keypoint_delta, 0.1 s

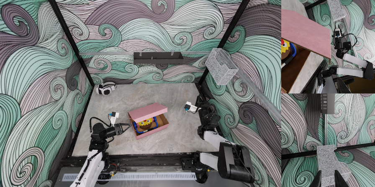R 399 614 488, 1 -23 97, -1 -97 -23, 20. L -77 680 312, 93 2 37, 15 -93 -33, 30. Camera 890, -1 76 65, 100 1 0

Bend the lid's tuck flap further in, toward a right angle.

R501500500500504501499496499 L500500500501496498499504502
